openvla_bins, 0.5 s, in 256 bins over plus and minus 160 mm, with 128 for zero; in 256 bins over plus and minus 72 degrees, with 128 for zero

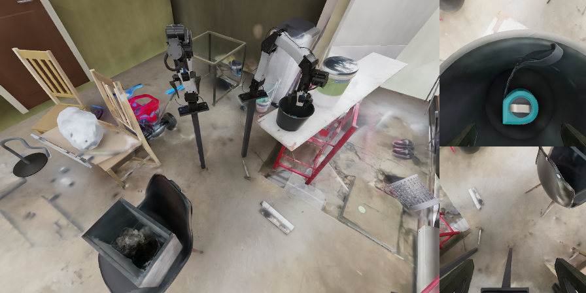R -148 -247 817, 17 90 40, -95 25 -17, 92. L 451 -228 1030, -12 85 51, -94 -26 22, 87. Camera 810, -1 -62 -79

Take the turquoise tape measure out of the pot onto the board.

128 128 128 128 128 128 255 128 159 169 128 128 128 240
